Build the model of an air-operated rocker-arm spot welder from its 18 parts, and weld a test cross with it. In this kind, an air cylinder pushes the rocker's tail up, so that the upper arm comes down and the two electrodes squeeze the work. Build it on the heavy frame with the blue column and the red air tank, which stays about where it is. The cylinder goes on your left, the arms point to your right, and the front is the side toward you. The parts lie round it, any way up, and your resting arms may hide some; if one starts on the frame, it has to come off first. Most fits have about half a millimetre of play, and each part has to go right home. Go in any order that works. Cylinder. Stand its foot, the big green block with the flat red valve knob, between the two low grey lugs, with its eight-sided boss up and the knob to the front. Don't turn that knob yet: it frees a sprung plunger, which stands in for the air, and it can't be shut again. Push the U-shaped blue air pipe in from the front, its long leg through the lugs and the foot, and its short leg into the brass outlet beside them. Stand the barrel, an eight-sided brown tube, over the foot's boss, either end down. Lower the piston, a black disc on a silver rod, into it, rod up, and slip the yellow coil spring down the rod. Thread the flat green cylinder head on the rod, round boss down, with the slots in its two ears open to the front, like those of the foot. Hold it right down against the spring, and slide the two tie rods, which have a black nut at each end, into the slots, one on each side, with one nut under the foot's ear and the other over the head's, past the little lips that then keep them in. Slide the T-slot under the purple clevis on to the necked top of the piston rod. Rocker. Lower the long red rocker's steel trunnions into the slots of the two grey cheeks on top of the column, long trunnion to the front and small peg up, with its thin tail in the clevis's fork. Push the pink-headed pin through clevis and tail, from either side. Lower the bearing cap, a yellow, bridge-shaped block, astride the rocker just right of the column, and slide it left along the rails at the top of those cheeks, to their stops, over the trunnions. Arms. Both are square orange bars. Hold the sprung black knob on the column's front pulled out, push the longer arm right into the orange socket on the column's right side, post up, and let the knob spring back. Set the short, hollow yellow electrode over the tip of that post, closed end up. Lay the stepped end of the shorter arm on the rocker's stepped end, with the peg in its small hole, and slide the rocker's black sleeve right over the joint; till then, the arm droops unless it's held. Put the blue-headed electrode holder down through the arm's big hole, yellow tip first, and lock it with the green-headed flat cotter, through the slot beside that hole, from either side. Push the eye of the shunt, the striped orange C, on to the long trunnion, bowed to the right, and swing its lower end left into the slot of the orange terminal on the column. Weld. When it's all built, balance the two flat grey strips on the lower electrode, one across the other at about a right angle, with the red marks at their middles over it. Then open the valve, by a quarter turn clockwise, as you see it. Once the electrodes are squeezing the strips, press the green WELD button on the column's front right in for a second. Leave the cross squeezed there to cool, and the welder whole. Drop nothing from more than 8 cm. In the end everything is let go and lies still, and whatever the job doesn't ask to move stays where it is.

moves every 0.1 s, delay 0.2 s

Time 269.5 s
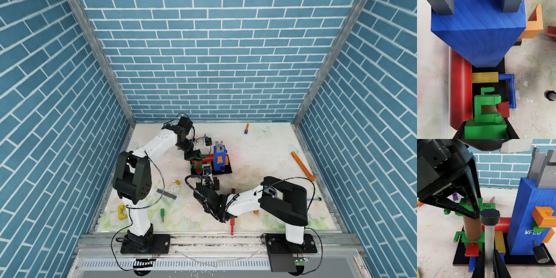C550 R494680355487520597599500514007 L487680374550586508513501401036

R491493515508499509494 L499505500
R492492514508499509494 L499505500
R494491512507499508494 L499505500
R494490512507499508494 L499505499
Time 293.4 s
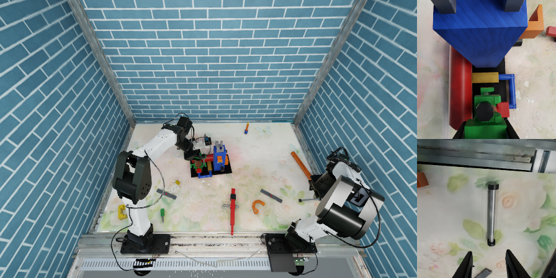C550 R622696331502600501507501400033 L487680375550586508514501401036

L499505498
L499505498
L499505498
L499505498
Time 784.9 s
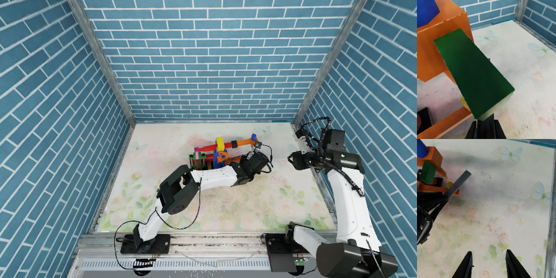C550 R588650353485579560597501524034 L554677372537550579591498459017

L485493505501497501490
L486494504501497501490
L489494504
L491494503
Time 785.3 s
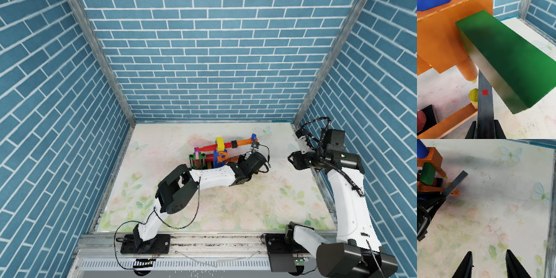C550 R588650353485579560597501524034 L551678373535551579592499460017

L492494502
L492495502
L492495502
L493495502
L494496503
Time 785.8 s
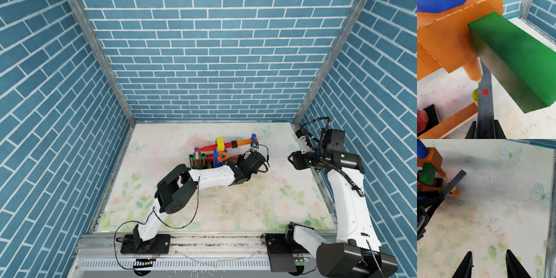C550 R588650353485579560597501524034 L551678373535551579592499460017

L495498502
L497501501
L498502500
L499503500
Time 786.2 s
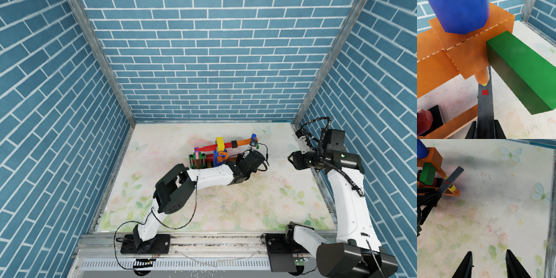C550 R588650353485579560597501524034 L550676374534550580592499461017

L500502499
L500503499
L500502499
L500502499
L500502499
L500502499
hold
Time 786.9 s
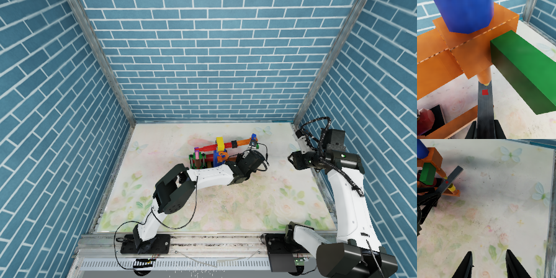C550 R588650353485579560597501524034 L549676374533550580592500462017

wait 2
L500503500
L500504500
L500506500
L501506500500501500490
L501506501
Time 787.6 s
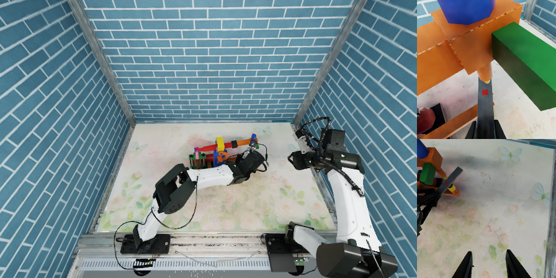C550 R588650353485578560597501524034 L549677374533550580592500462017

L502505502500502499490
L503502502
L503501502
L503501502
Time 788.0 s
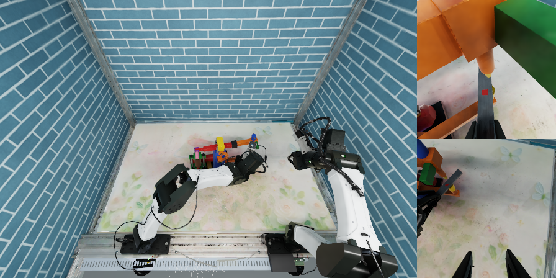C550 R588650353485578560597501524034 L548679374532551580592502461017

L503501502
L503501502
L503501501
L503501500
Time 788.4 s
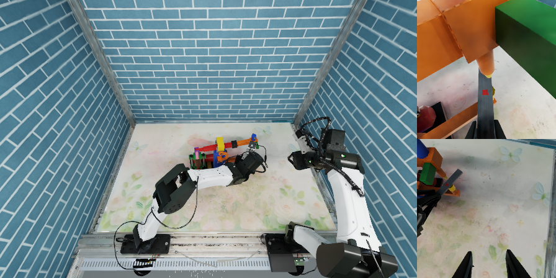C550 R588650353485578560597501524034 L548679374533551580592501461017

L503501500
hold
hold
hold
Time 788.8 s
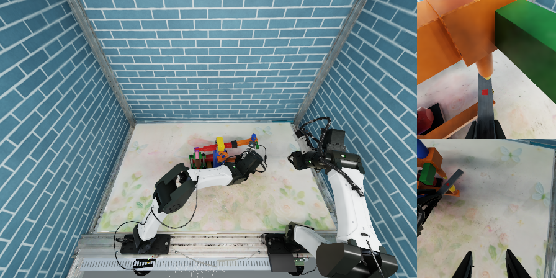C550 R588650353485578560597501524034 L549679374534551579592500460017

L500502500500500501524
L500502500500500501524
L500502500500500501520
hold
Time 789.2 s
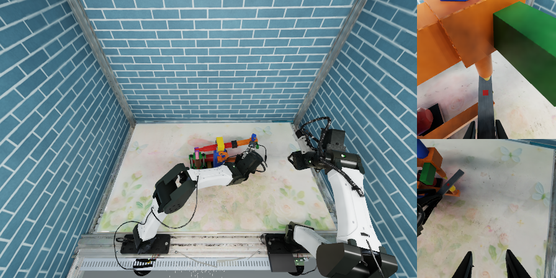C550 R588650353485578560597501524034 L549678374535550579592500460029

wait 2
L499500497
L498498494
L498497493
L496495493
L492490487
L490484481
L488476477
L489468476
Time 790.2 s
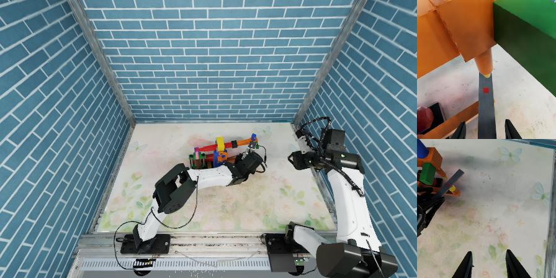C550 R588650353485579560597501524034 L548680372534552579591502459039

L490473484
L491483490
L492494495
L492498495
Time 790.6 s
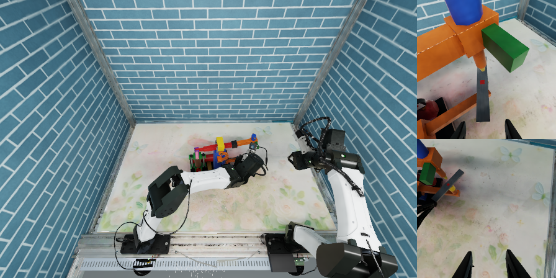C550 R588650353485579560597501524034 L547672368536550579591500459039

L493497496
L493497496
L495495496
L497493497
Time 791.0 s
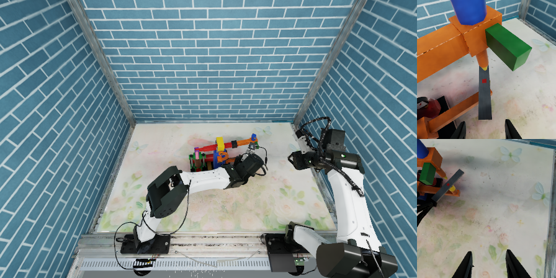C550 R588650353485579560597501524034 L546673367534551579591501460039

L499494498
L499497499
L500500500
L500502500
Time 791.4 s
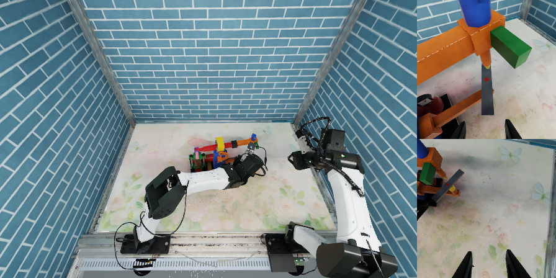C550 R588650353485579560597501524034 L545671366534550579592501460039

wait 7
L488505492495498502500
L476509484490495505500
L475508484490495505500
R495502503499501501508 L471500480490494505500
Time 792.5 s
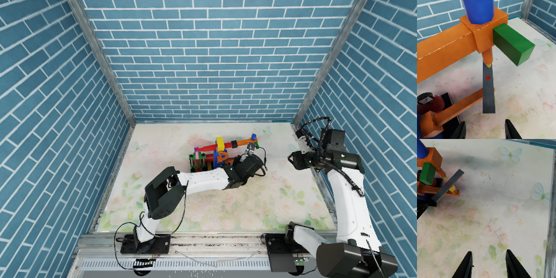C550 R588650353485579560597501524034 L543672366532552579592501461039

R489503505499502502508 L467497477490493505500
R485504507499503503505 L461497473489493507500
R474508506498501504500 L459495472490493507500
R466513505496500505500 L457496473490493507500
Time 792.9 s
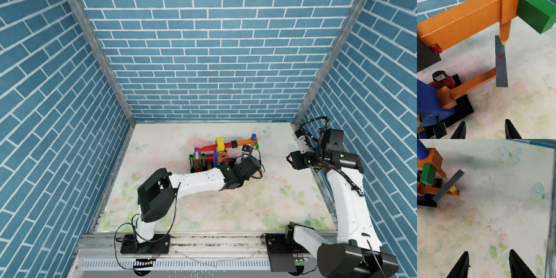C550 R586650354485579560597501523041 L536672359526561575594501466039

R461517503495499505500 L457497474490494507500
R460520499494499505500 L457499477490494508500
R461521497493499504500 L457499479490495508500
R461520495494498504500 L457500479489496508500
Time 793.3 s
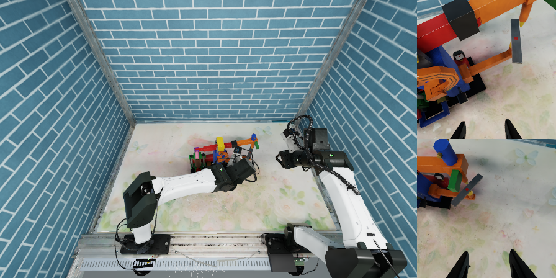C550 R575651355479579558596504529042 L524668351520568571596502471039

R461520493494498504500 L456500483489498509500
R461520490494498504500 L456500487489499509500
R461519489494498503500 L457500490488501509500
R461519486494498503500 L456501495488501508500
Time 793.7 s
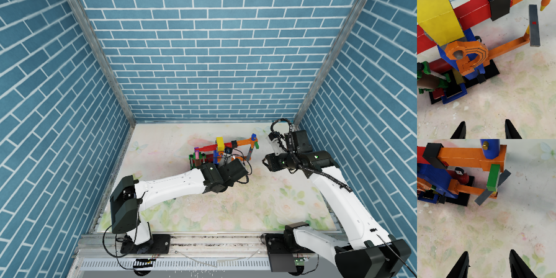C550 R561655352472581552593509535042 L513664346515573566596505473039

R463520484494498502500 L457501498488502507500
R464520482495499502500 L459501499488503506500
R464518481496498502500 L461500500488504505500
R464517480496497503500 L462499501488505504500
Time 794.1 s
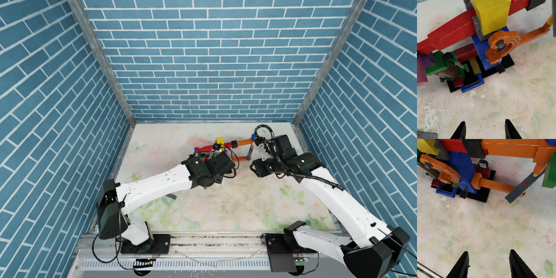C550 R547659347466582546590513542042 L501661346511579561597506475039

R464516480497497503500 L463499501488506503500
R476513487 L475502498490506503500
R473512492500497502500 L475502496490506502500
R468511497503495503500 L473500496490507501500
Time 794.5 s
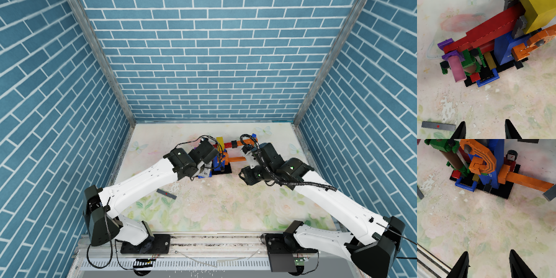C550 R535662340460582541586517548042 L488658349511583555597504475039

R460513497505491503500 L466497498490506499500
R455514501507489504500 L463494497492506498500
R455513509509489505500 L467494493492507497500
R454512514511489506500 L469495491492508497500
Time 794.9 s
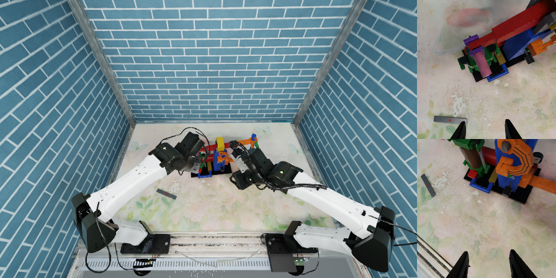C550 R524664338455580539581518556042 L478655351513586550596501473039

R466508512509491505500 L480500492493508498500
R464508509510491505500 L479498492495508498500
R461509508510490506500 L477496492496509497500
R456514506510489505500 L471494493497508496500
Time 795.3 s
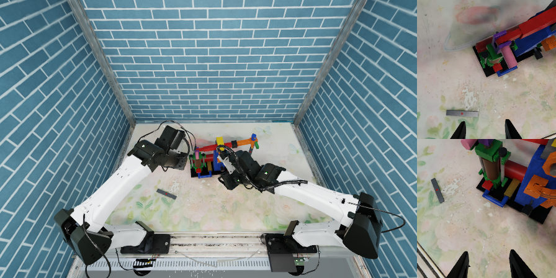C550 R513668341448576540575517564042 L467652350517586548596497471039

R455518504511489505500 L468492496501507495500
R454517502512489507500 L469492499504508496500
R454515501512489508500 L471493502505508496500
R455514500512490508500 L470495506507508498500
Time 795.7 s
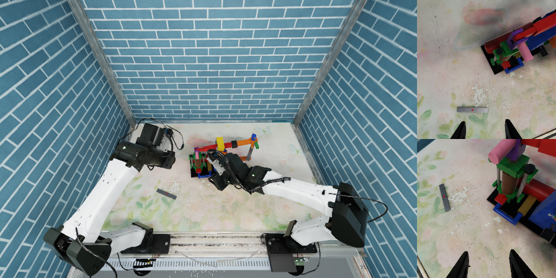C550 R501673343441570540567515572042 L456648350520585549595495470039

R455513498513490509500 L470499509507507500500
R456513495513489509500 L468500512508506501500
R457516491513489510500 L474501511507505501500
R458517488513489510500 L479502509505503500500
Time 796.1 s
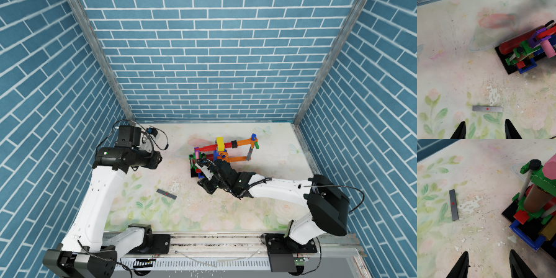C550 R486680342432562539557511581042 L440647351519581555596497471039

R461516486513489510500 L484503506504502499500
R464517482513490510500 L482504506503499499500
R468517481512490510500 L481505505502498499500
R472516480511491509500 L482504506502498499500
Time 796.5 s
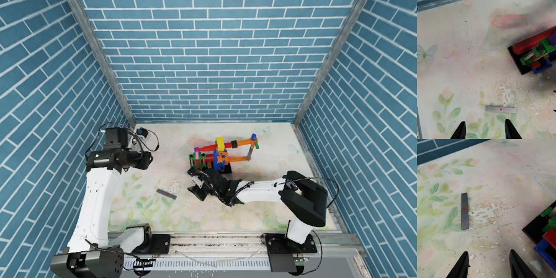C550 R476687339426556537548506587042 L432648352516580558596500474039

R479516485508493506500 L490502506
R485513489505495504500 L498500506502502498500
R490512491503497503500 L503499506502503498500
R491511492502498502500 L503499505501503498500
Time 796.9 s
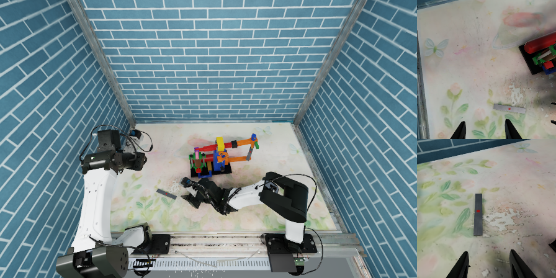C550 R467695333420550534539502592042 L426650352511580559598502479039

R492511492 L503500505501503497500
R493509492501498501500 L503500505501503497500
R493507494 L503500505501502498500
R493506494501498501500 L502501504
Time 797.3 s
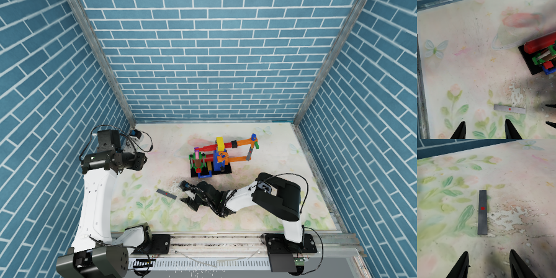C550 R466699332420550532538501592042 L426650352512580559597501478039

R492506494 L501501503
R492505494 L501501502
R492502495
R493499496
